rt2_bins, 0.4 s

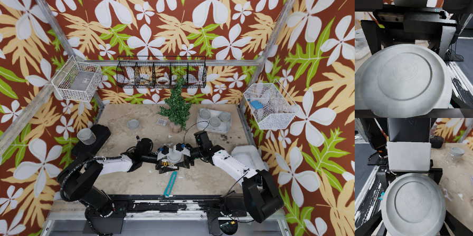R 219 -52 149, 2 86 -50, 100 -3 0, 76. L 213 -32 121, -1 -94 -35, -100 1 2, 90. Camera -119 -57 906, 63 0 -78, -1 -100 0

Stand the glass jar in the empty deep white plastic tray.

0 127 105 133 130 128 86 86 129 170 125 128 128 141 1
